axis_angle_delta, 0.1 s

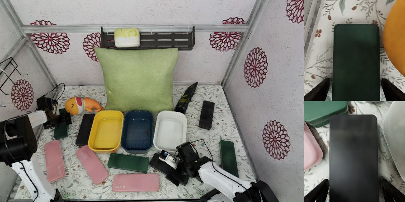R 176 -171 15, 23 40 -89, 86 -51 0, 86. L 458 443 17, 45 10 -89, 22 -97 0, 86. Camera -108 -69 878, 64 -1 -77, -2 -100 0

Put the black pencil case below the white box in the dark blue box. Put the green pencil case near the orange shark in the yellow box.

right position: -0.1 0.0 0.0; rotation: -0.77 0.61 0.20 0.2; gripper: 8.2
left gripper: 8.2
